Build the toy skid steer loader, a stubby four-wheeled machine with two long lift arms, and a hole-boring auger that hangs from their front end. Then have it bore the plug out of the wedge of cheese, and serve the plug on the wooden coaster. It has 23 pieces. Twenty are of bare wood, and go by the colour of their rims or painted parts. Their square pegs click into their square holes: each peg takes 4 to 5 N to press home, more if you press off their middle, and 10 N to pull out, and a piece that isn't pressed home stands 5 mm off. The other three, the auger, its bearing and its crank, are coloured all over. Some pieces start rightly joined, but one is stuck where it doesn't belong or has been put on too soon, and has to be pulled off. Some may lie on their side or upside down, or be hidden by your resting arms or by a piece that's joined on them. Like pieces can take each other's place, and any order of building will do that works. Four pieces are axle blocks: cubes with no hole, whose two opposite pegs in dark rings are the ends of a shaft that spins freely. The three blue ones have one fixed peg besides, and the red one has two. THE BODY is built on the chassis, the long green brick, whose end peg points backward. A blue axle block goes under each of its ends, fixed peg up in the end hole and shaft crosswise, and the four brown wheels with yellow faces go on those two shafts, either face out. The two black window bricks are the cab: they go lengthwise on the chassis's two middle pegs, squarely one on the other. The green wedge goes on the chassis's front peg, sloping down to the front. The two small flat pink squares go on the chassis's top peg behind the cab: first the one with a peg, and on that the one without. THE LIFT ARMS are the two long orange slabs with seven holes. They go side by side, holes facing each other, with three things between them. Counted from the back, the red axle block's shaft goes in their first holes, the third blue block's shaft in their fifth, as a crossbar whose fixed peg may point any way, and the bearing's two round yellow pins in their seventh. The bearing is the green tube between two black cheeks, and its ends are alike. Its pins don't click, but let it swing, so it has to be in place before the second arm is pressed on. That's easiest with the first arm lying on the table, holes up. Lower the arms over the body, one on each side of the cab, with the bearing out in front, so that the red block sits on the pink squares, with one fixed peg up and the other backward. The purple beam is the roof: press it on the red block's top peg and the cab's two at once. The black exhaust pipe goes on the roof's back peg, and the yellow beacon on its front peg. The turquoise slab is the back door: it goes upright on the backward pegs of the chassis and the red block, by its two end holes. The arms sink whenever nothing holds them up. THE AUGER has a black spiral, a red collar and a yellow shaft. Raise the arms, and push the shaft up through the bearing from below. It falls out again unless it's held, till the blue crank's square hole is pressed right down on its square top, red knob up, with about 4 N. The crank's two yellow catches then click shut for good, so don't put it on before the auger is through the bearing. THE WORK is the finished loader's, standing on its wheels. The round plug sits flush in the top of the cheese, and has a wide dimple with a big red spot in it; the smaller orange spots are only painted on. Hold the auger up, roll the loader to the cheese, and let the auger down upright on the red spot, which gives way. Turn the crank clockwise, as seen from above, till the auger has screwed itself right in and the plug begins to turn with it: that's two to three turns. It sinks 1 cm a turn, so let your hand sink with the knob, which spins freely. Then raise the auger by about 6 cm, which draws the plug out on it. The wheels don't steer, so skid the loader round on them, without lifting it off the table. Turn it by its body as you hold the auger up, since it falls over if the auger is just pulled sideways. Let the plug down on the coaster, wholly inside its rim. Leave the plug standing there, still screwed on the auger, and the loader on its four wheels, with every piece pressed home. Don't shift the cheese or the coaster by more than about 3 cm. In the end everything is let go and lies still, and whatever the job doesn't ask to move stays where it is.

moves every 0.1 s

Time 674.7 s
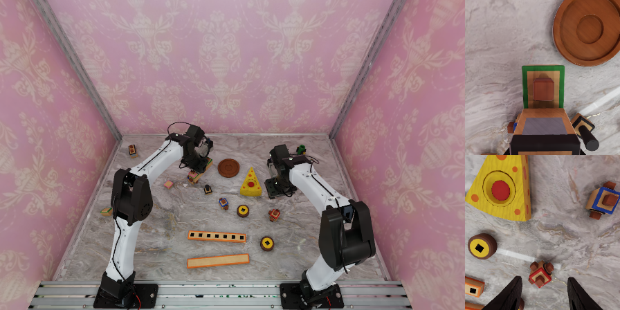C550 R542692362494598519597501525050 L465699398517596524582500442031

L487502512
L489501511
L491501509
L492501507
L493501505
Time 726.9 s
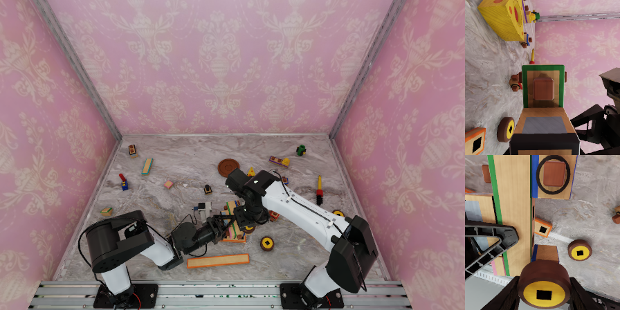C550 R513683326491600498594509531051 L502689335586509551509400501031

hold
hold
hold
hold
hold
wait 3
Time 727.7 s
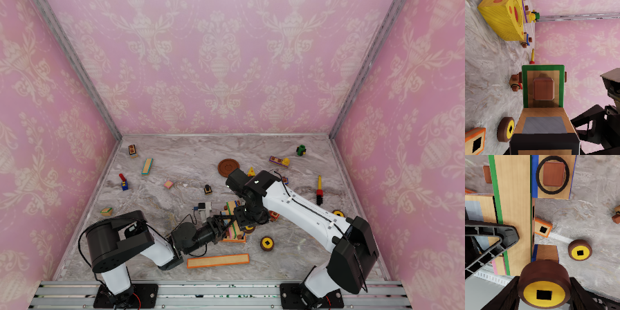C550 R513683326491600498595509531051 L502689335586509551509400501031

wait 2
R500503499500499500508 L500496500500500498508
R500505499 L501493501501500497500
R500508499 L501490501502500496500
R499509499 L502487501503500495500
R500509499 L502485502503500495500
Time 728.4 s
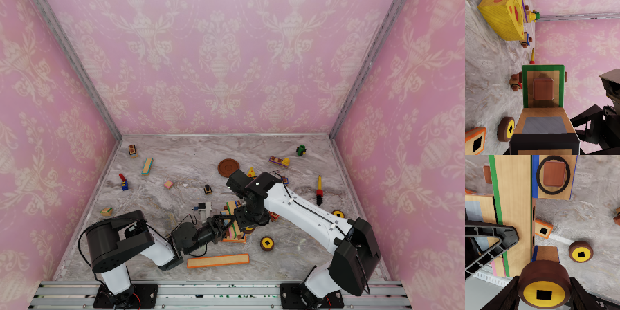C550 R513684326489599499594510531051 L502689335586509551510400501031

R500509499 L502485502503500495500
R500507498 L502485502503500495500
R501506498 L502484502503500494500
R501506498 L502483502503499494500
R501506498 L502483502503499494500
R501506498 L502484502503500494500
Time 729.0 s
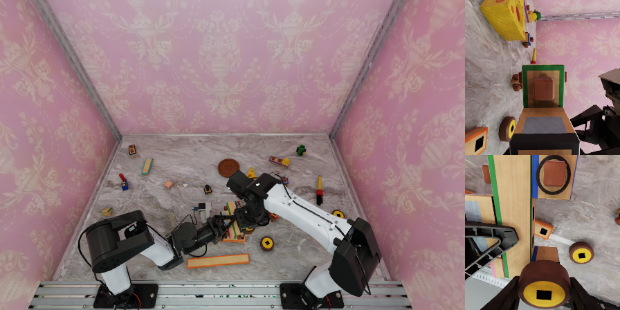C550 R513685325489599499594511531051 L502690335586510551510401501031

R501505498 L502484501503500494500
R500504499 L502484501503500494500
R500503500 L502484502503500494500
R500503500 L502484502503500494500
R500503500 L502484502503500494500
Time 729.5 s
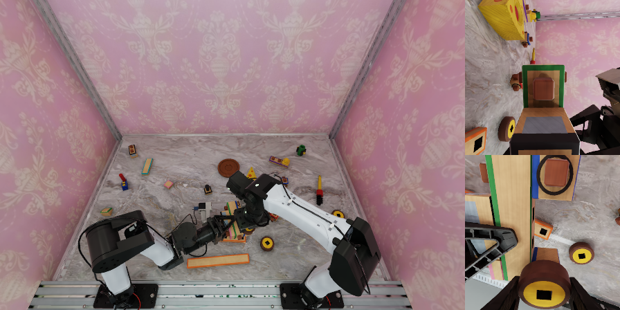C550 R513685325490599499594510532051 L502690335586509550510401501031

R500502500 L501485501503500495500
L501485501503500495500
L501485501503500495500
L501485501503500495500
L501484501503500494500
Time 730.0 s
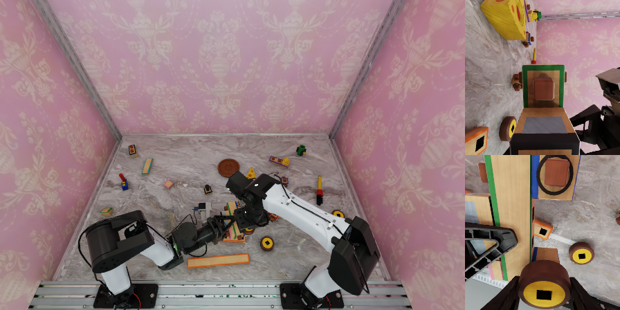C550 R513686325490599499594510531051 L502690335586510550511401501031

L502484501503500494500
L502484501503500494500
R500500500500500500509 L501489501502500496490
L500494501501500498490
R500500500500500500524 L500497500
R500500500500500500524 L500499500501500499490
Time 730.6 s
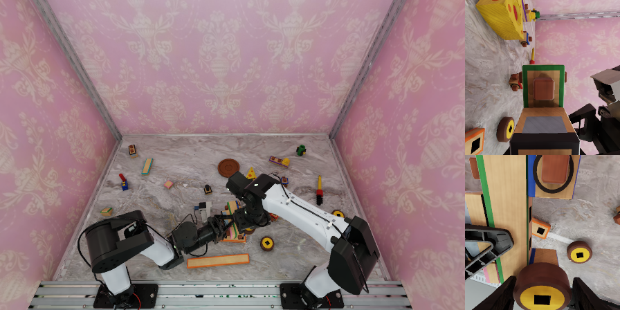C550 R513686325492600498595508531061 L503689335586509550510400501031

R499499499500500501513 L499503499
R496498500 L498503500
R496498500 L498503499
R496498500 L499503500
R497491500 L499503499
R498483501 L498503500
R498476501 L498503500
R500471502 L498505500
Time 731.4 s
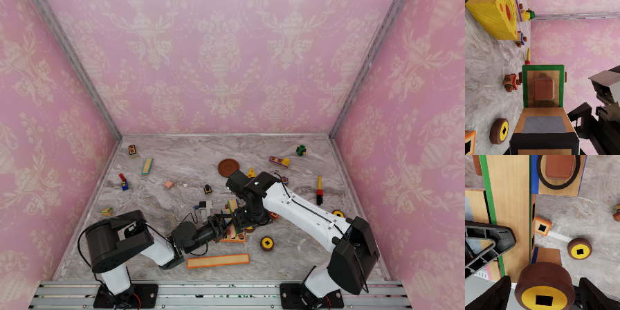C550 R513683325491600497594509532074 L503686336586504550505400499031

R502468502 L498512498499500504490
R505465503 L497519498497500507490
R513462497504501502500 L496525498496500509490
R521460490506501504500 L496526498495500509490
R528459483508501505500 L497526498495500509490
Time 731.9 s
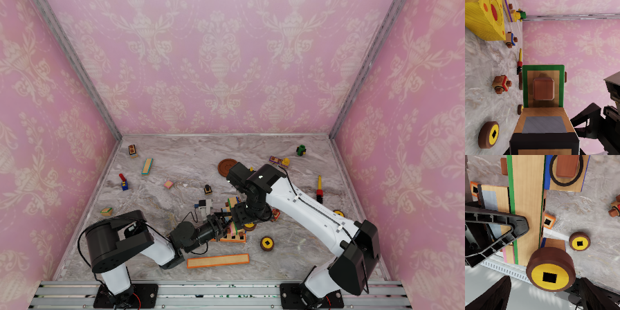C550 R513673323488599497594512533074 L503683336586500550502400497031

R531455481511502507500 L497526498495500509490
R532458482511509508500 L496523498496500509490
R530463485510516508500 L497518498497500507490
R529469486508522508500 L498509499499500504490
R529472487506526509500 L500502500
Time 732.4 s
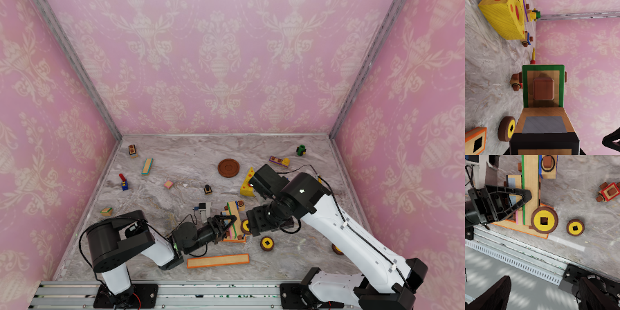C550 R522659315476597509594521525074 L502690335586509550510401501031

R530474488505529509500
R531475488505531510500 L500498500
R533479487504531510500 L500498500
R535482487503532510500 L500498500
R535496490500532507500 L500498500
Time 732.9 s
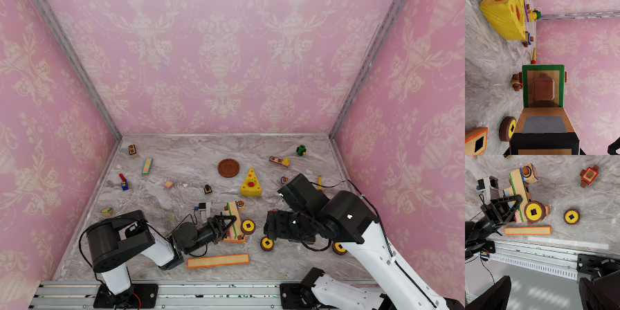C550 R532652308468592521594534496074 L502690335586510550510401501031

R532509492496532504500 L500498500
R524523499493531502500 L500498500
R517527504493530501500 L500498500
R508529510493530501500 L500498500
R503526515496530502500 L500498500
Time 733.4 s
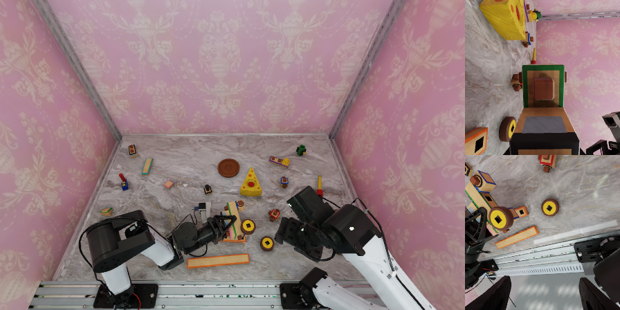C550 R539664304475596516587529460074 L502690335586510550510401501031

R501524518498532503500 L500498500
R500524520499532502500 L500498500
R499524522499533501500 L500498500
R498525524500533500500 L500498500
R497526525500533500500
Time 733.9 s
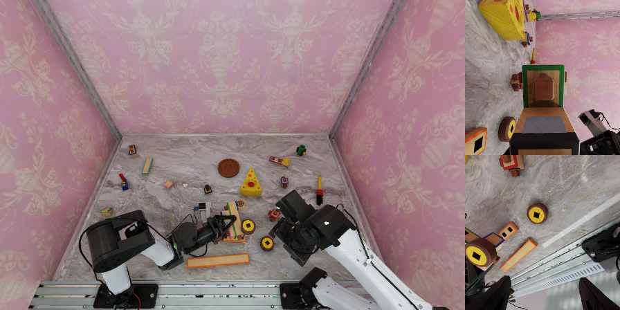C550 R538677307481598511568521430074 L502690335586509550510401501031

R497526525500533499500
R496525525501533499500
R496526525501533499500
R496527525501531498500
R496527526502530497500
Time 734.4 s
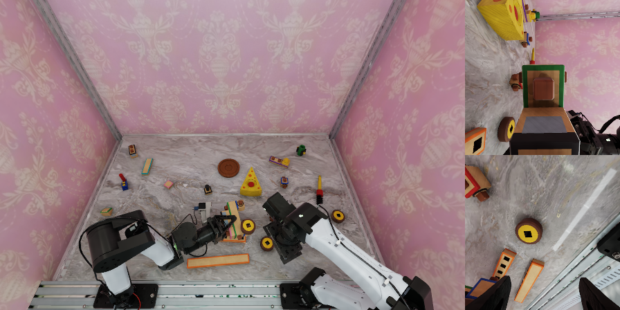C550 R535692311488599504541509409074 L502689335586509550510400501031

R495526526502522496500
R495524524502516495500
R497519522502510495500
R499510519504507496500
R501507517504505495500
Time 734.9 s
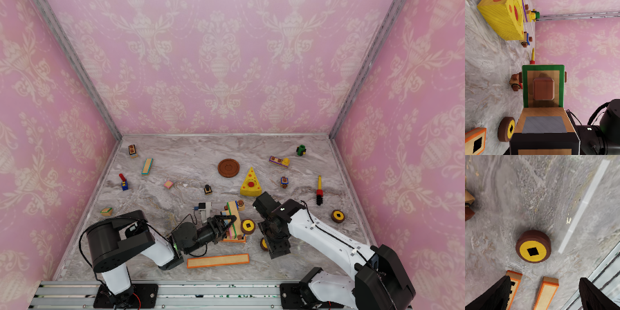C550 R532702316493600500529502404074 L502690335586509550510400501031

R503507515504504495500
R504508513503503494500
R504506513503503495500
R505503511504503495500
R505503511504503495500
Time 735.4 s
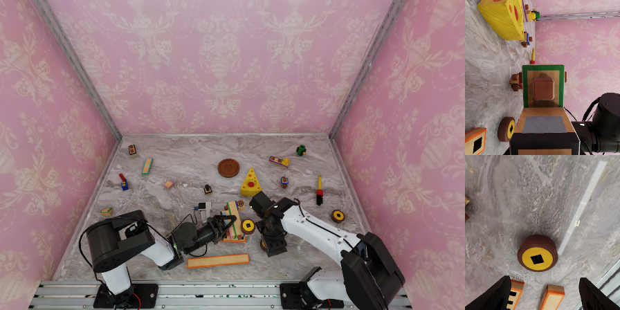C550 R530706318495600497528499404074 L502690335586509550510400501031

R505503511503503495500
R505504510503503495500
R506502510503503495500
R506499510504502496500
R506498509504502496500
